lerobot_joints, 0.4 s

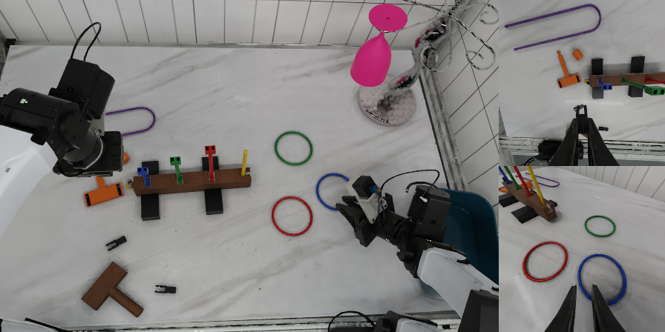R joints -15 75 18 7 -45 -42, 281 -253 56, 61 57 -54, 69 -72 2, 21. L joints -17 91 86 -74 -5 -20, 310 221 196, 22 2 -98, 5 -100 -1, 12. Camera 0 11 849, 42 -7 -90, -3 -100 6
{"right_j1.pos": -14.9, "right_j2.pos": 75.4, "right_j3.pos": 18.1, "right_j4.pos": 6.9, "right_j5.pos": -45.1, "right_j6.pos": -41.6, "right_grip.pos": 23, "left_j1.pos": -17.4, "left_j2.pos": 90.6, "left_j3.pos": 86.4, "left_j4.pos": -74.1, "left_j5.pos": -4.6, "left_j6.pos": -19.9, "left_grip.pos": 13}

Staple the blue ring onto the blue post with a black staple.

{"right_j1.pos": -15.0, "right_j2.pos": 75.3, "right_j3.pos": 17.9, "right_j4.pos": 6.0, "right_j5.pos": -46.5, "right_j6.pos": -42.1, "right_grip.pos": 22, "left_j1.pos": -17.4, "left_j2.pos": 90.6, "left_j3.pos": 86.4, "left_j4.pos": -74.1, "left_j5.pos": -4.6, "left_j6.pos": -19.9, "left_grip.pos": 0}
